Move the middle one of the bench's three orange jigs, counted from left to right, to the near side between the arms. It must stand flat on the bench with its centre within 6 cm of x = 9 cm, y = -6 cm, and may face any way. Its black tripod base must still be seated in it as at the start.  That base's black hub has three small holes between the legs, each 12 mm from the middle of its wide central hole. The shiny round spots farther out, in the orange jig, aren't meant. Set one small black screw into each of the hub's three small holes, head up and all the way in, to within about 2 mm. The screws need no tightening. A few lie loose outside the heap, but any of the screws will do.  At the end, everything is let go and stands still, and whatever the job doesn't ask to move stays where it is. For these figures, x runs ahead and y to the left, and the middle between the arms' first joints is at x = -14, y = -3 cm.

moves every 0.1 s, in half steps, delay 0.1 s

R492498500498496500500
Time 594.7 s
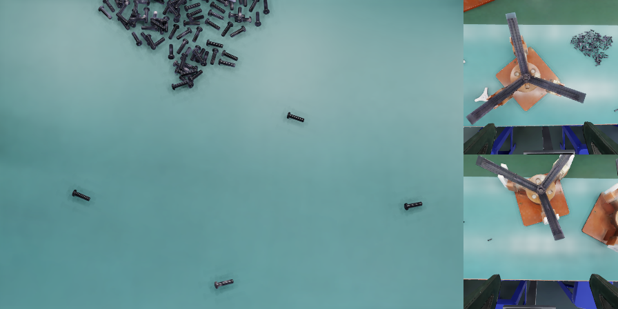C563 R594634327509588547599497485092 L420632358511588547598497483092

R482496500498490498500
R457508501493476497500
R437516501493464493500
R414538497488450490500
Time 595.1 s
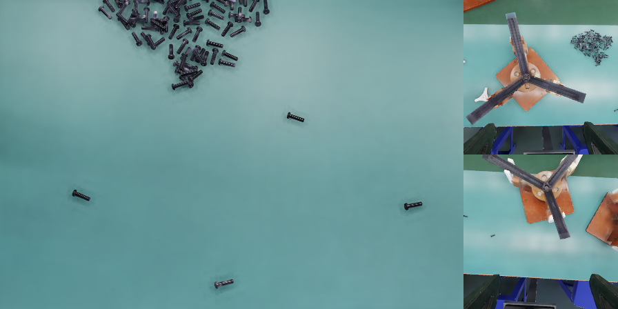C563 R590635328506589545600498492092 L420632358511588547598497483092

R400554492485442489500
R394560491487438486460
R394558491489436486460
R396562491491434484460
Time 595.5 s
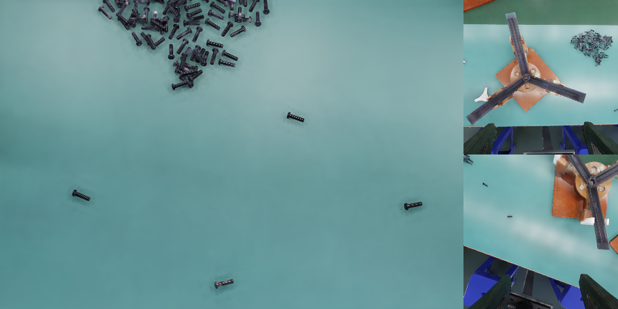C563 R572645327495593536597496525062 L420632358511588547598497483092

R396564492491434484475
R398570492491434484488
R397574494489434484500
R397580496486434482500
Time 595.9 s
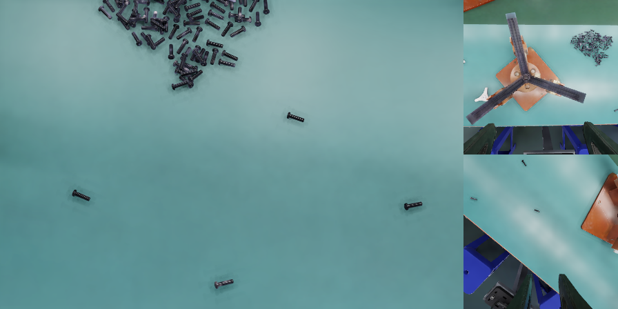C563 R554656325489595527580492559029 L420632358511588547598497483092

R397580496488434482500
R399582496490434482500
R399582494491432484500
R399582494491432484500
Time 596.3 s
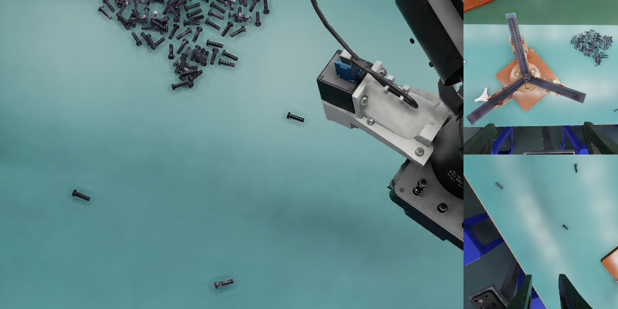C563 R536669325488598516553492585029 L420632358511588547598497483092

R399584494490430482500
R397582496491430484500
R393572505495428487500
R398564509498434490500
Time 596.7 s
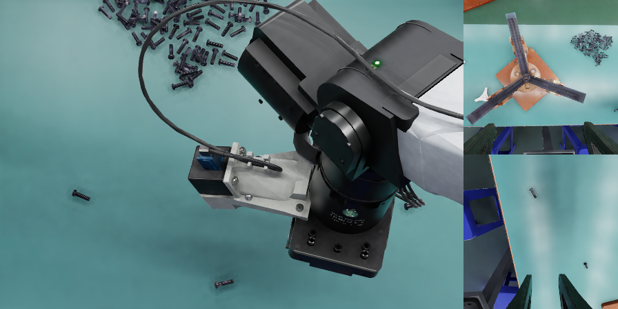C563 R517687323495600502514499599029 L420632358511588547598497483092

R404560509498438492500
R422554510501448494500
R437548511501456496500
R459536510504470499500
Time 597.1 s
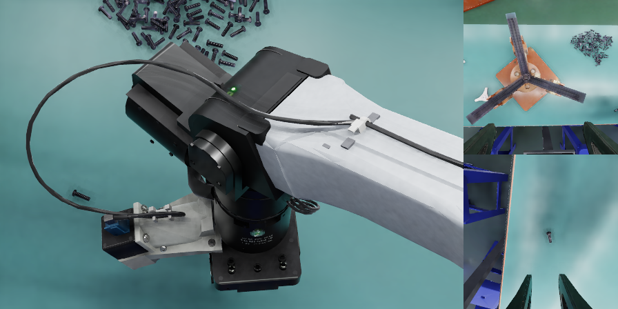C563 R506697324500600498489502599029 L420632358511588547598497483092

R472530512504480501500
R486522509504488501500
R491520506502492500500
R496516501502494498500
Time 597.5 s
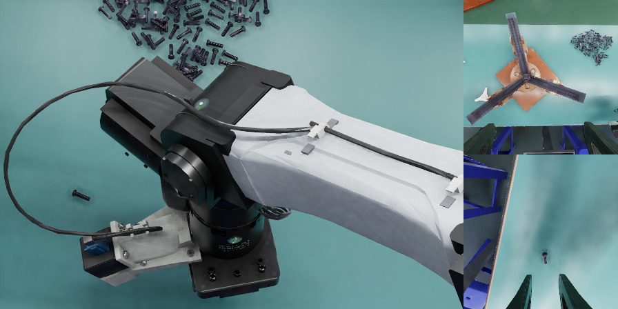C563 R502701325499600499480500598029 L420632358511588547598497483092

R500514498
R500512498
R500512498
R500510498
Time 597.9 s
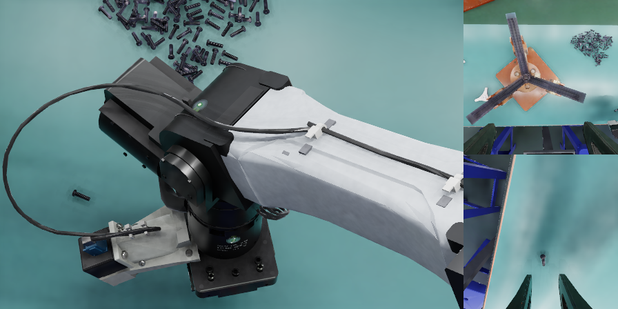C563 R502702326499600500480500598029 L420632358511588547598497483092

R499510496
R500506498
hold
hold
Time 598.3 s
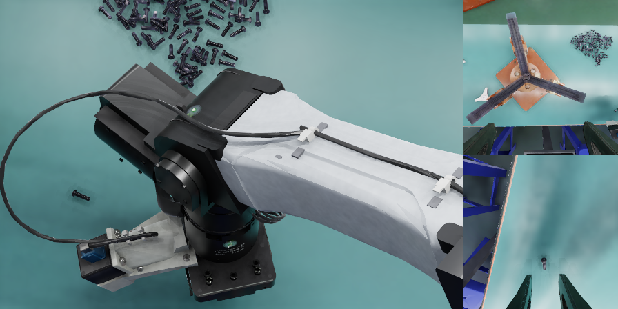C563 R501703325500600500478500597029 L420632358511588547598497483092

hold
R498508498498496500500
R495512497498490500500
R493516495498488500500
R493516493500488500500
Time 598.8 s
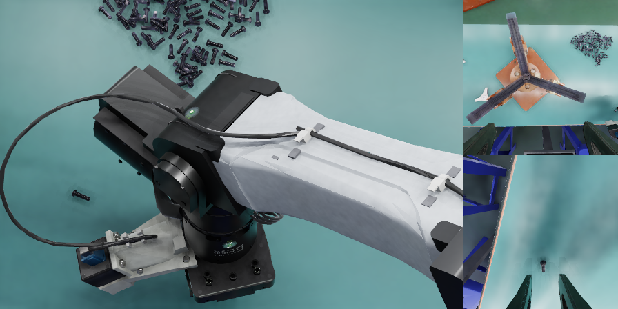C563 R501704325500600500475500597029 L420632358511588547598497483092

R495514495500492500500
R497512496
R500510500
R500508500
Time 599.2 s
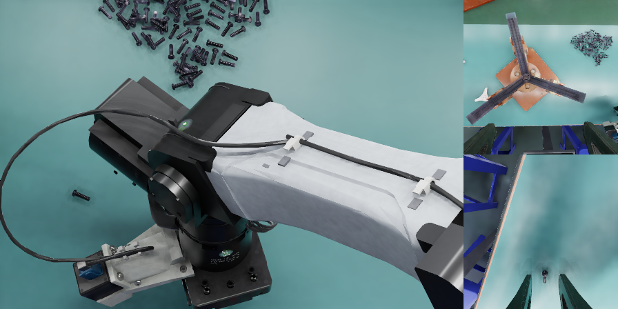C563 R500707325500600500471500596029 L420632358511588547598497483092

R502508500
R502506500
R502504500
R502504500
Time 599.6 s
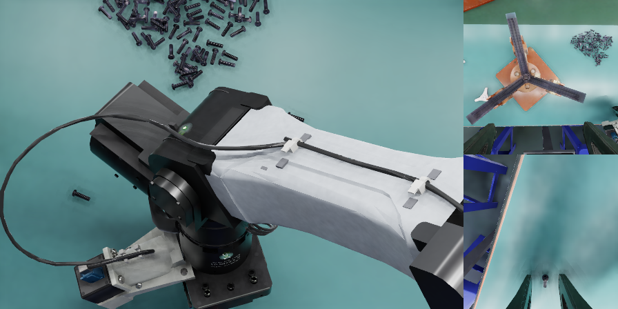C563 R500708325500600500471500596029 L420632358511588547598497483092

hold
R500504500
R500504500
R500506500
R500506500
R500508500
R502508500
R502510500
R502510500
R502510500
R502510500
R502510500
R502510500
R502510500
R502510500
R502510500
R502506500498500500472
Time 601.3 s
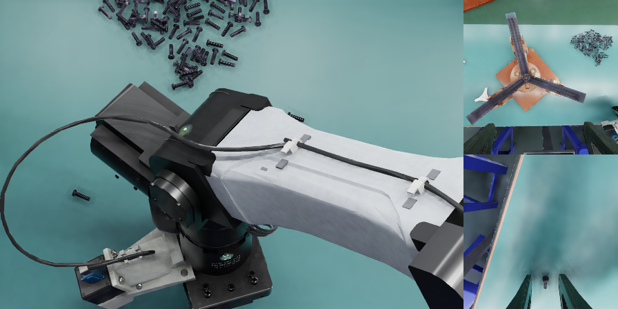C563 R500708325500600500471500596029 L420632358511588547598497483092

R502502500498500500472
R502486498498500498492
R502472498
R504464507500512500500
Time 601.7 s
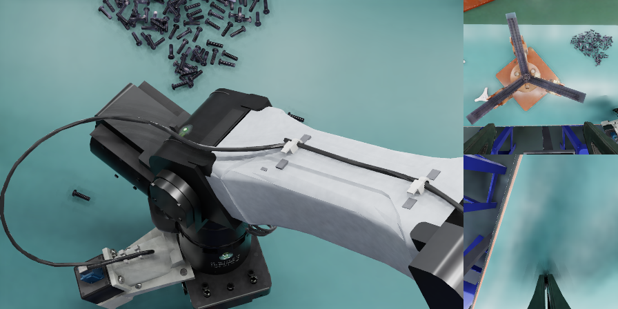C563 R501708325501600500470501596005 L420632358511588547598497483092

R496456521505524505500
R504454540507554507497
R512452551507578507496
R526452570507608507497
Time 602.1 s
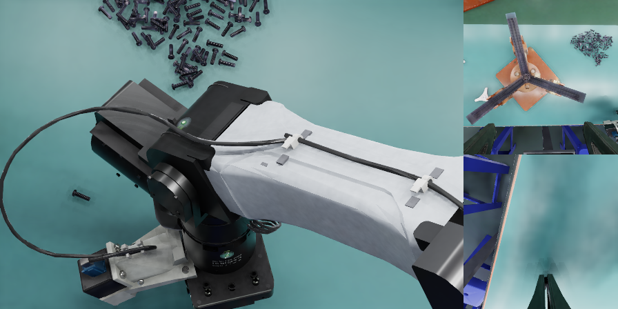C563 R502706324503600498481503598005 L420632358511588547598497483092

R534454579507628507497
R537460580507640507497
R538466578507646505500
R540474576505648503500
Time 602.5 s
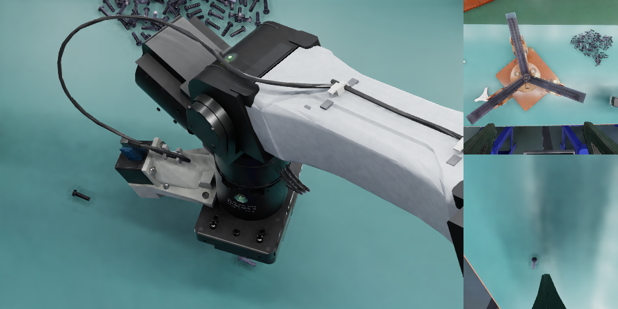C563 R508702334502600499539500592000 L420632358511588547598497483092

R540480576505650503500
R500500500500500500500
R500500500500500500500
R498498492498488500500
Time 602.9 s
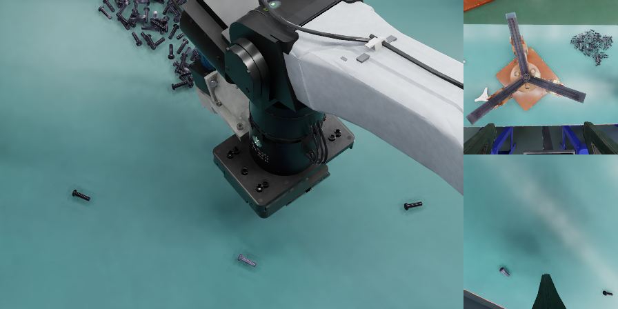C563 R512702340503600499576499565000 L420632358511588547598497483092

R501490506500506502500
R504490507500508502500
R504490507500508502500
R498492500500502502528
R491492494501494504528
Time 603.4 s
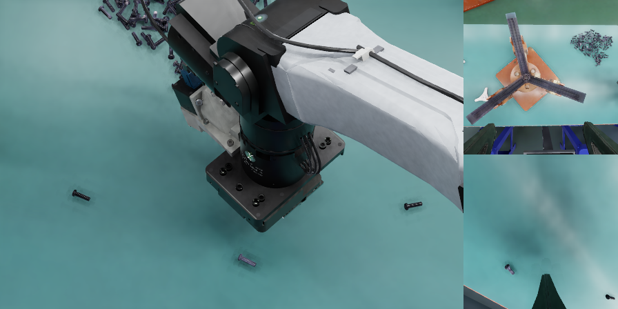C563 R511702339503600499573499568006 L420632358511588547598497483092

R482494483503474504517
R476496474503456505500
R471494469503448505500
R469486470504448507500
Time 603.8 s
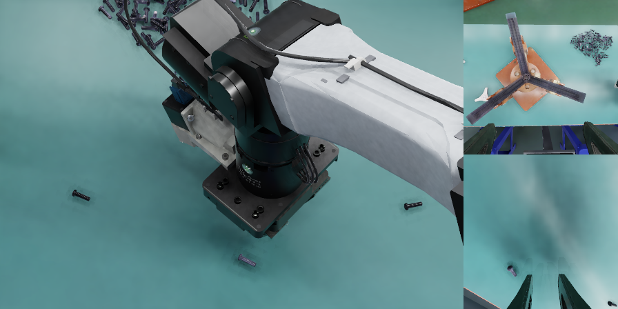C563 R510704336503600498565499576028 L420632358511588547598497483092

R473482477504464509500
R476480480504476509500
R479476486506488509500
R480476490506492509500
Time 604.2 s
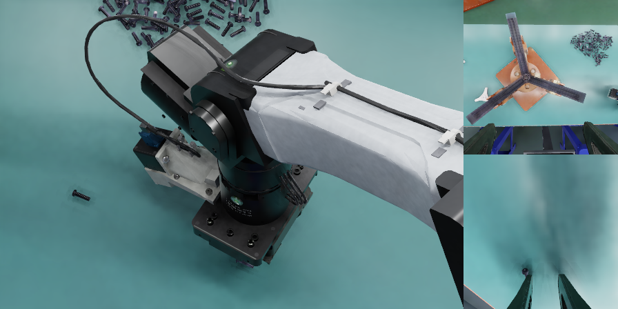C563 R508707332504600498551500586028 L420632358511588547598497483092

R485472495506496509500
R488470500506498509500
R490468502506498509500
R488468502506498509500
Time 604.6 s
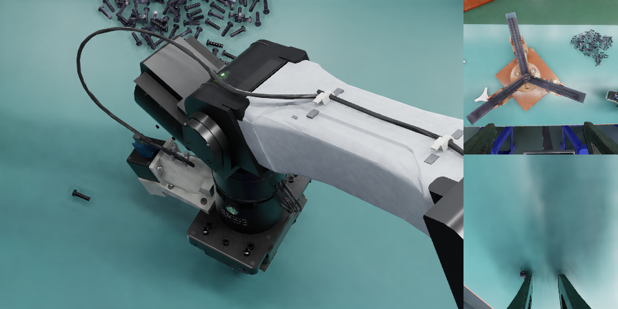C563 R507708331504600498549500587028 L420632358511588547598497483092

R490468502506498509500
R488468502506498509500
R490472502504498507500
R492482500
R493494497
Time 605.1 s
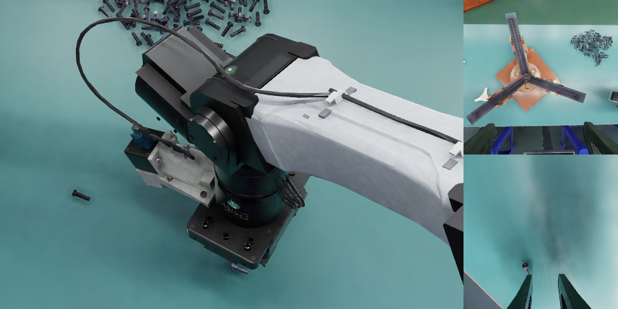C563 R506704332501600500549499587028 L420632358511588547598497483092

R496498499
hold
hold
hold
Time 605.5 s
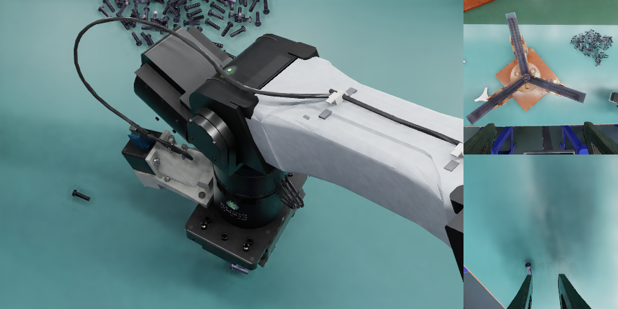C563 R506704332500600500548500588028 L420632358511588547598497483092

R498496502
R498494502
R497496505
R496498503
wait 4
R498498502
R500496502
R500498502
R500502500
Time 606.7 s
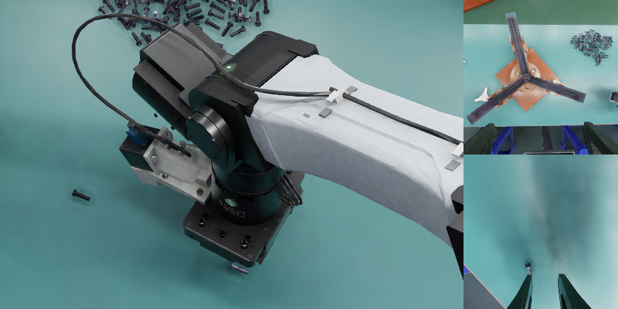C563 R505703332499600500548500588028 L420632358511588547598497483092

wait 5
R496504493500494500500
R493504485500488498500
R492508479500480498500
R491510477500474498500
R498512480499480496500
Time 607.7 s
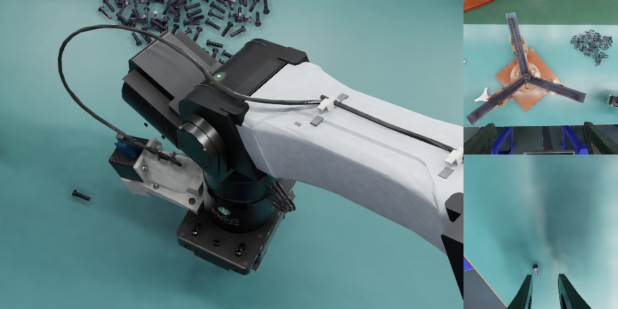C563 R503703330499600500543500590028 L420632358511588547598497483092

R503514483499486496500
R506518489499494496500
R510520490
R513522491
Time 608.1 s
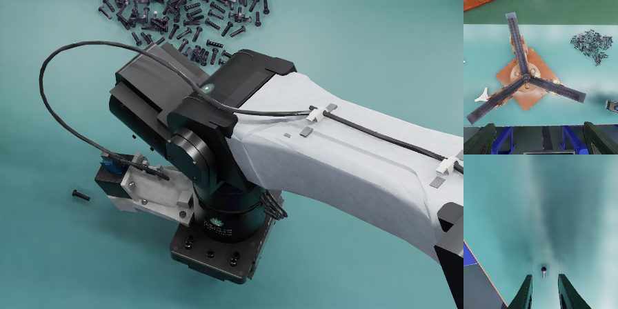C563 R502704329499600501537500593028 L420632358511588547598497483092

R513524491
R513522493
R513522493
R513522491
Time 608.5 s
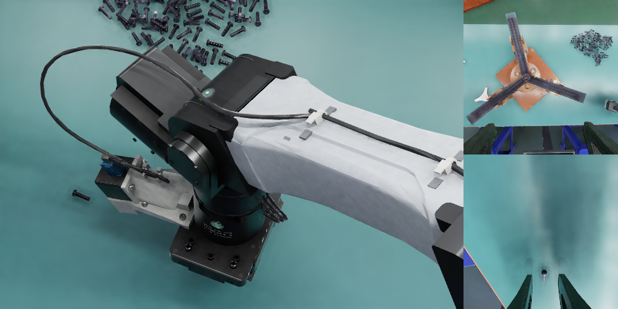C563 R502705329499600501537500593028 L420632358511588547598497483092

R513522491
R513522493
R513524491
R514524491
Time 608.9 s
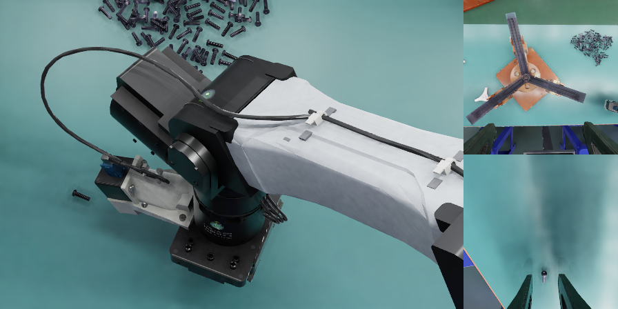C563 R502705329498600501536499593028 L420632358511588547598497483092

R514524491499498494500
R514524491499498494500
R514524491497498495500
R515522493497498495500
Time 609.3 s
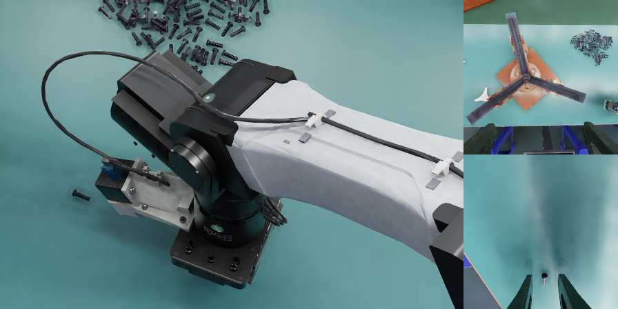C563 R502706328498600501536499593028 L420632358511588547598497483092

R511516496
R509516496
R509516496
R509516496
R509514496
